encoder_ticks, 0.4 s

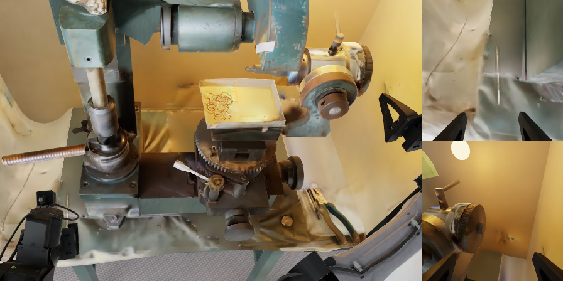R joints -62 78 87 -13 -75 -3, 292 -435 480, 98 22 0, 22 -98 -2, 91. L joints -12 49 17 -15 -12 -12, 250 221 73, 69 9 -72, 10 -100 -3, 62. Camera -122 -8 907, 59 -14 -79, -9 -99 11
1338,2932,3039,1905,1197,2014,91,1910,2601,2244,1872,1909,1913,62

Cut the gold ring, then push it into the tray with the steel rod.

1338,2932,3039,1905,1197,2014,92,1905,2600,2258,1858,1921,1910,63
